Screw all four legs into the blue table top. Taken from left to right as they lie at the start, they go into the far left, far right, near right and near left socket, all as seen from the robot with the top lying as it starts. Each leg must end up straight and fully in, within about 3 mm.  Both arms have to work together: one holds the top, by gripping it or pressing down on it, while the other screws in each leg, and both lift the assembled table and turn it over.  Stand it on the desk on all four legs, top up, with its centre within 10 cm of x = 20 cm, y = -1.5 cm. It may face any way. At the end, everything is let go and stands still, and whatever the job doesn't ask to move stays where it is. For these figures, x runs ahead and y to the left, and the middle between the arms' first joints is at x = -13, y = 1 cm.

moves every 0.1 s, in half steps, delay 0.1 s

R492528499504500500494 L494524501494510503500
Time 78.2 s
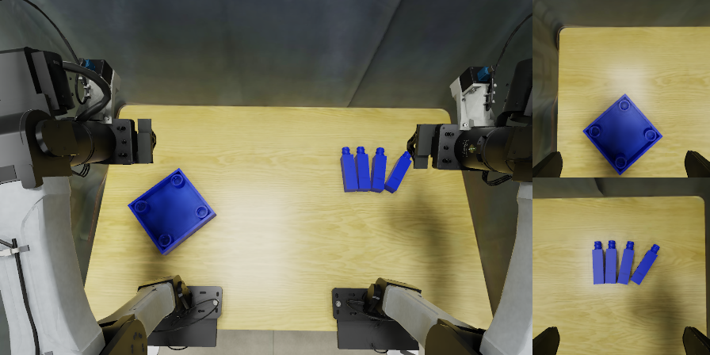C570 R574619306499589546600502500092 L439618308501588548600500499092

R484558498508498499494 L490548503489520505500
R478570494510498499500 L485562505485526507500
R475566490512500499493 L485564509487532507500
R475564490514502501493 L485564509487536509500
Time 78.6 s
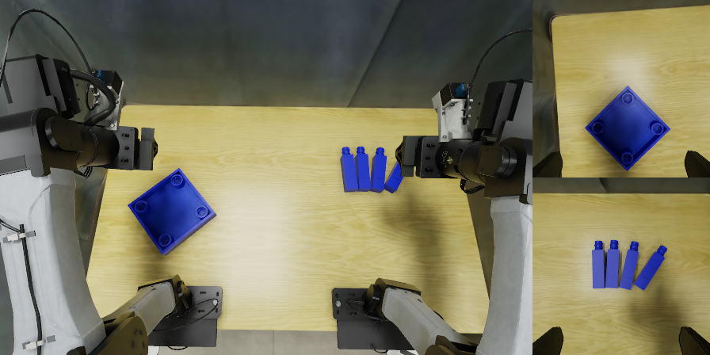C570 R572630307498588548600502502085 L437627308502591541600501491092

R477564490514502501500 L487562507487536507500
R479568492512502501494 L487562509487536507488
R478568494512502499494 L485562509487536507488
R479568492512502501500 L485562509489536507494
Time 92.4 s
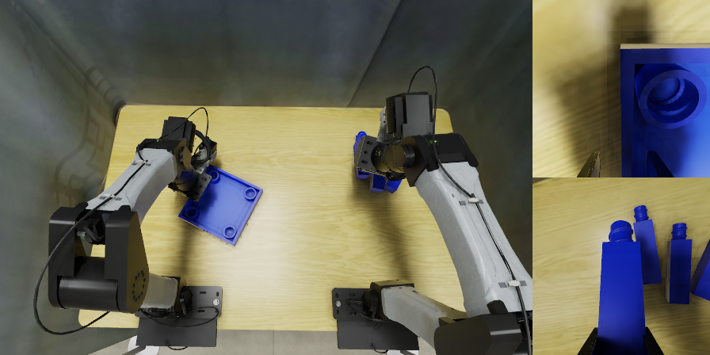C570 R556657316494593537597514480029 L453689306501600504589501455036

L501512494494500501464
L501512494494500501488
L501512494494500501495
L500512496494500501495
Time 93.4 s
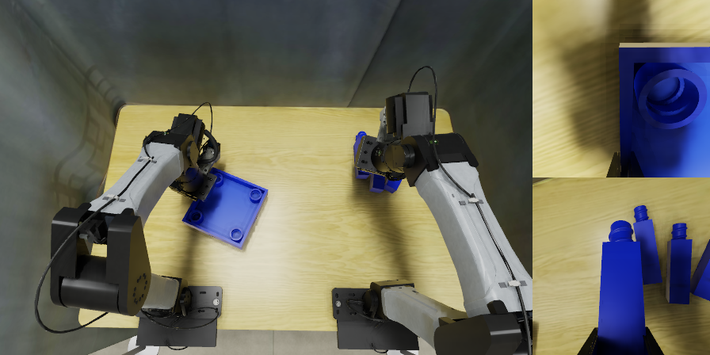C570 R556657316494593537597514480029 L459685303500600496593498462006

L582476506504438502495
L584482506504436502495
L588486504504434502495
L590492503502434502495
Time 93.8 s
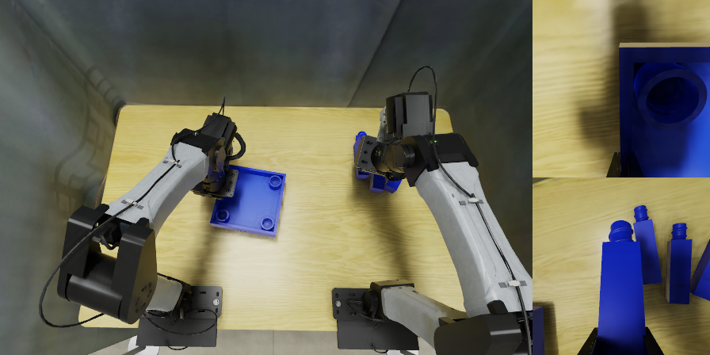C570 R556657316494593537597514480029 L472682302500600498599500486006

L590498501500432502495
L564498506500448502495
L564502506502448502495
L574506505502448502495
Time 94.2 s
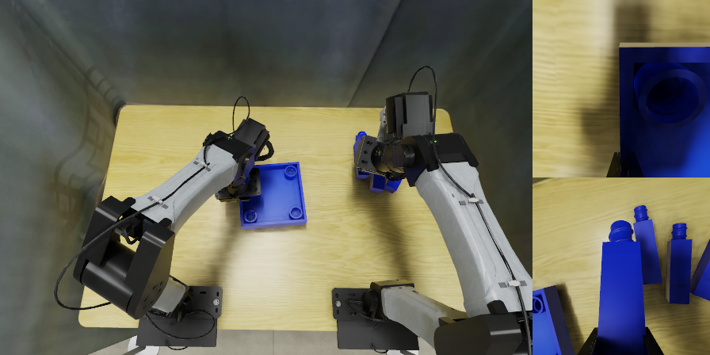C570 R556657316494593537597514480029 L484683301499600498599501511006

L568504505500458502495
L562514508502462502495
L557522510504464500495
L545530510504472500495
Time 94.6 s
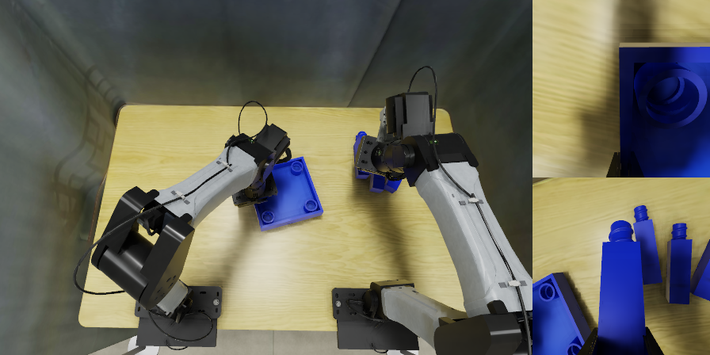C570 R556657316494593537597514480029 L493686299498600496596503529006

L529532511502482500495
L515530509502488502495
L508532503498492504495
L504530498497496506495
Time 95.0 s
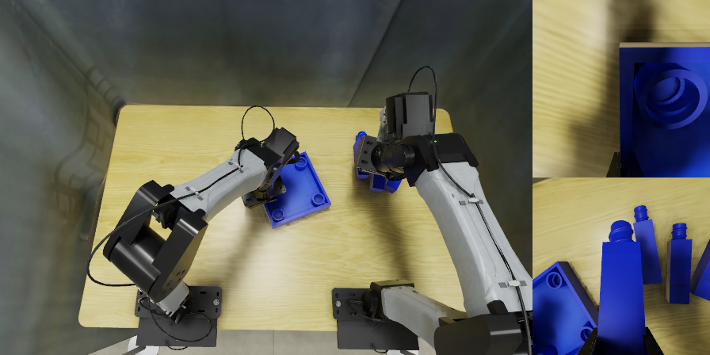C570 R556657316494593537597514480029 L497689301501600499593500537006

L501528494495498506495
L499528492495498506521
L499526490493498507521
L497524490493500507515
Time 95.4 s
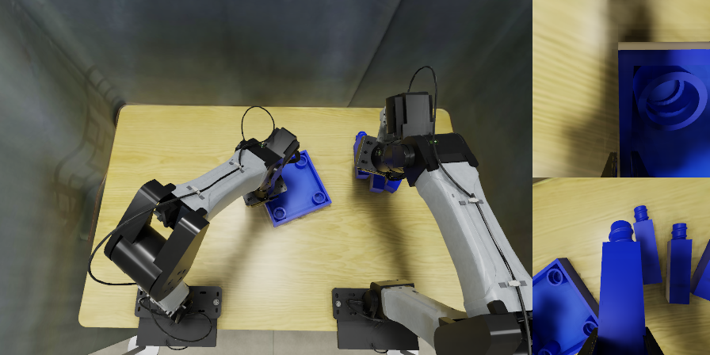C570 R556657316494593537597514480029 L498690302501600500592499538018

L499520492495500508500
L499516492495498506500
L499516492495500506500
L499494492495500506500
L499472492495500506500
L502454496498500502500
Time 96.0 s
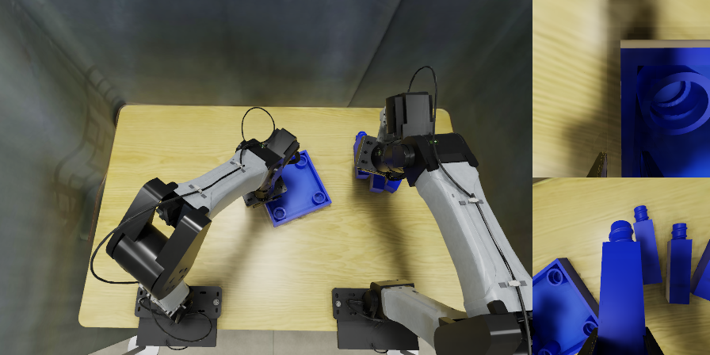C570 R556657316494593537597514480029 L497690300500600498592501538026

L511436509507498493500
L513440513516498477500
L513454509519500466500
L502476498518500462500
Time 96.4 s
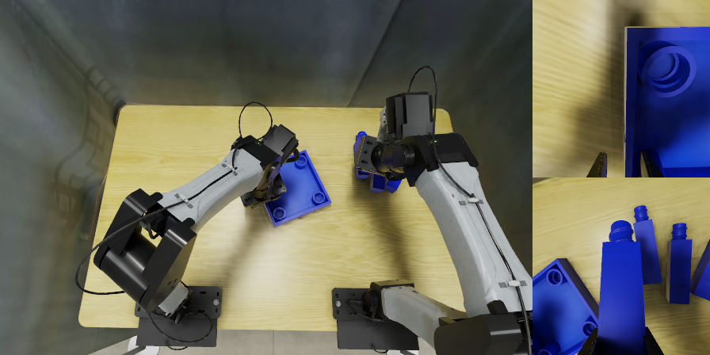C570 R556657316494593537597514480029 L498683300506600501592494538026

L493496487512502463500
L496502483510504461500
L498500484510504459500
L500498482510504459500
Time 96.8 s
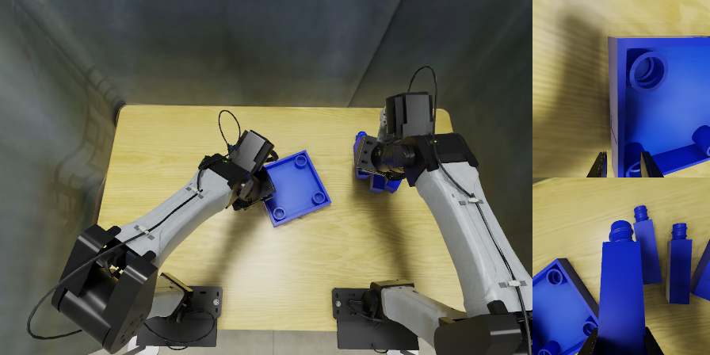C570 R556657316494593537597514480029 L497681301529595514587468538026

L502498482510506459500
L504500482510506457500
L504502480510506457500
L504504478510506457496
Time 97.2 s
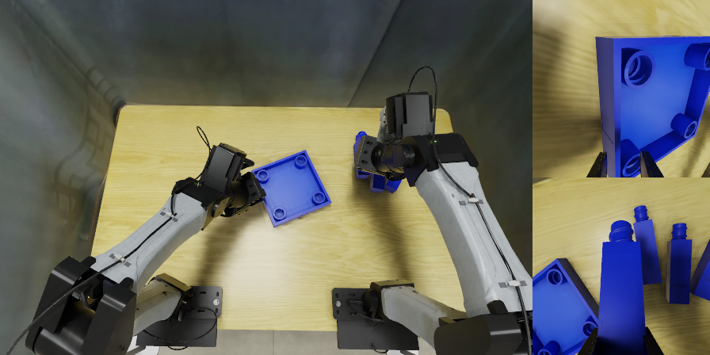C570 R556657316494593537597514480029 L496681300551583524576444533026

L506506478510508457500
L508510481503508468500
L510516481498508482500
L513516487497506488500
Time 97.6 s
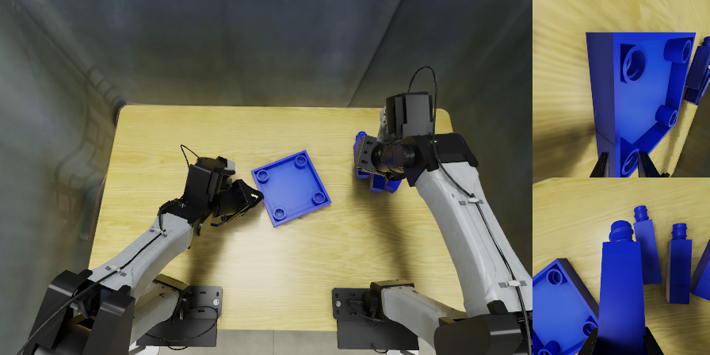C570 R556657316494593537597514480029 L496681299567568530563427527023

L509522491495504491500
L505530490492502495500
L503526492492500497500
L503520494492500499500
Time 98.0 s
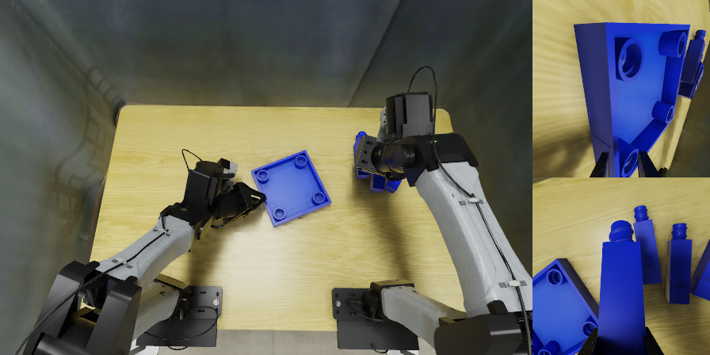C570 R556657316494593537597514480029 L498683299571564530560423523023

L501514494492498499500
L500512496492498499500
L500512496492498499500
L502510496492500499500
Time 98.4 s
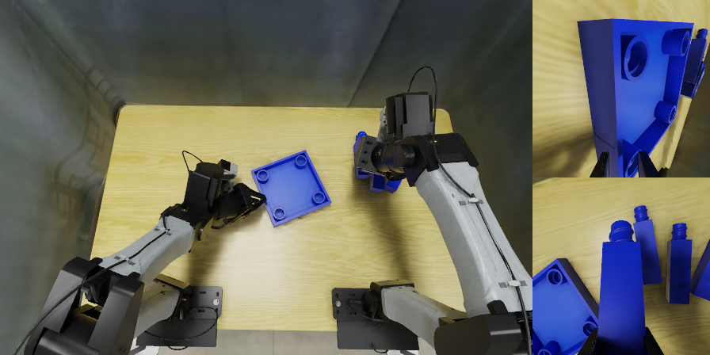C570 R556657316494593537597514480029 L498684298571564529559423524023

L500510496492500499500
L500510496494498499500
L500510498494498501500
L500512496494498501500
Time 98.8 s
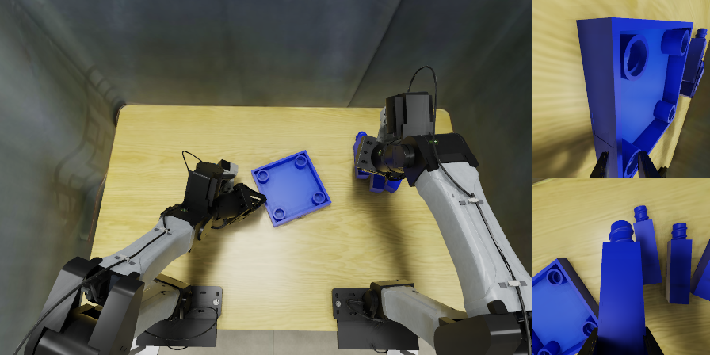C570 R556657316494593537597514480029 L498684298571564529559423524023

L500510496494498501500
L500512496494498501500
L500510496494498501500
L500510496494498501500
L500510498494498501500
L500510498494498501500
L500510498494498501500
L500510498494498501500
L500510498494500501500
L500510498
L502506498
hold
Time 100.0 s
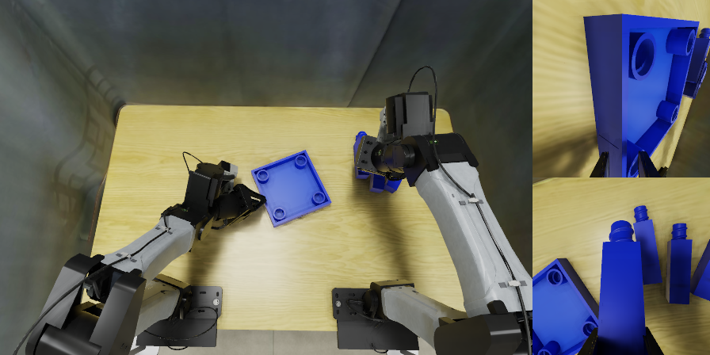C570 R556657316494593537597514480029 L498685298571564528559423525023

hold
R483496490487506507490 L504512504502498500500
R464492480475514512490 L505522509506498499500
R450486479466520517490 L502530504
R440486480464524521490 L498532496
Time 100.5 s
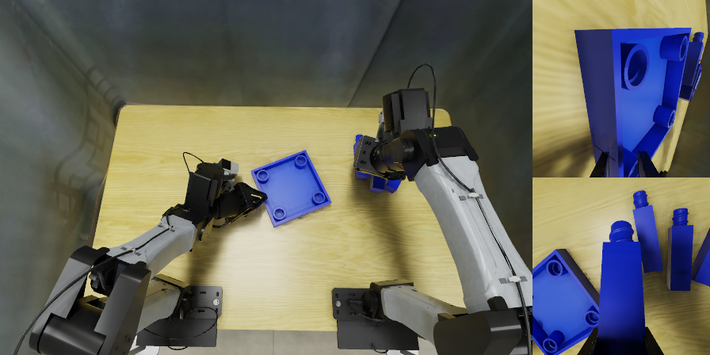C570 R554656313493596528596514476029 L498685300572562531558421522023

R438486480464526523490 L500526496
R436486480463526525490 L502520500
R436488478461528524490 L500522498
R434488476459528524490 L500524496
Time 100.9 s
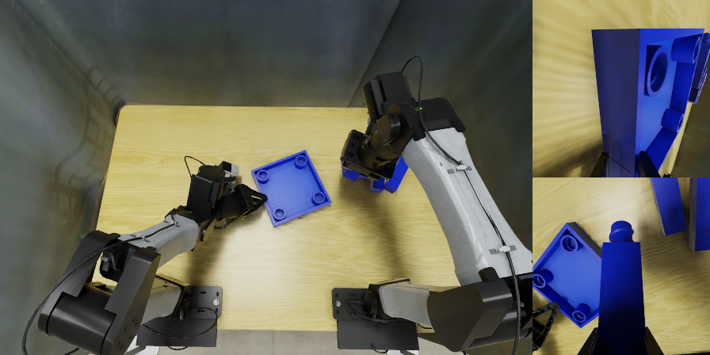C570 R545653309486599509591516463029 L498689300572562531557421523023

R432490473459528524490 L500526496
R430490473459528524490 L499530494
R428492471458526524490 L495528491496498504500
R424494471458526524490 L493528487493498505500
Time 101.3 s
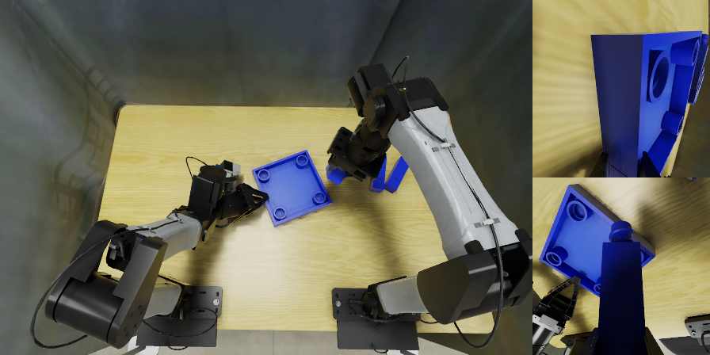C570 R536651304476597492584516449029 L499689301574560532556420521023

R423496468456526524490 L491528485491498507500
R423496466456526524490 L491528485491498507500
R421498464454528524490 L491528485491498507500
R419498464454528524490 L491528485491498507500
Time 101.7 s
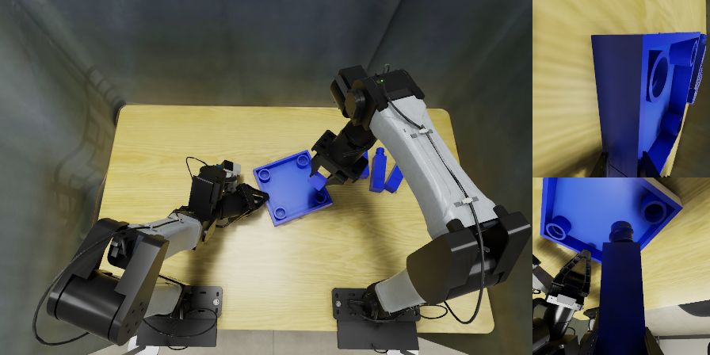C570 R526651300464590476576513437029 L500689302574559533555419520023

R421500462454526524490 L491528485491498507500
R429502463456524520490 L491528485491498507500
R441506466458520516490 L491526485491498507500
R461520470465516511490 L491526485491498507500
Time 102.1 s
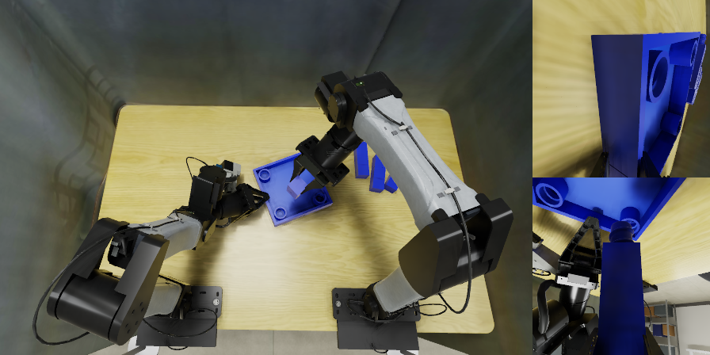C570 R515650296452580465568510427029 L500689302574559533555419520023

R474530477473512507490 L491526485491498507500
R484534480478508504490 L491526485491498507500
R490528483482504502490 L491526485491498507500
R492526483484502500490 L491526485491498507500
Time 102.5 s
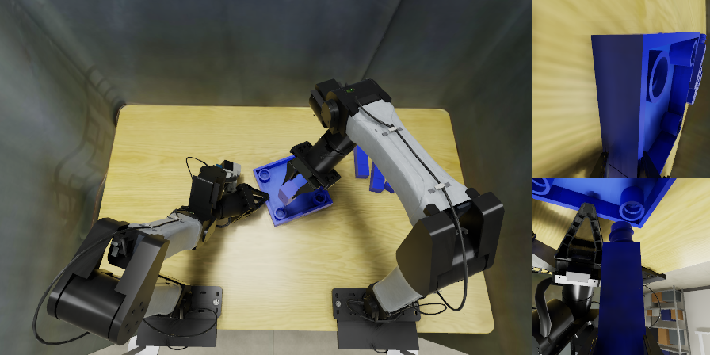C570 R511653294447575462564507423029 L500689302574559533555419520023

R493528485486502501490 L491526485491498507500
R495532485486502499490 L491526485491498507500
R496532483486502499490 L491526485491498507500
R496528483486502499490 L491526485491498507500
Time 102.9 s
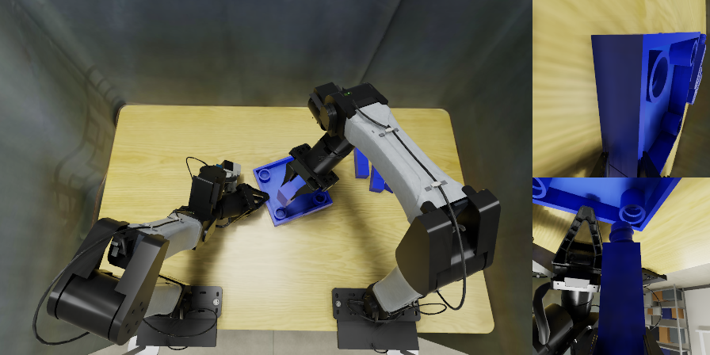C570 R511655294446575462564507423029 L500689302574559533555419520023

R496524483486502499490 L491526487491498507500
R495518485486502499490 L491526485491498507500
R495516485486500499490 L491526485491498507500
R495516485486500499490 L491526485491498507500
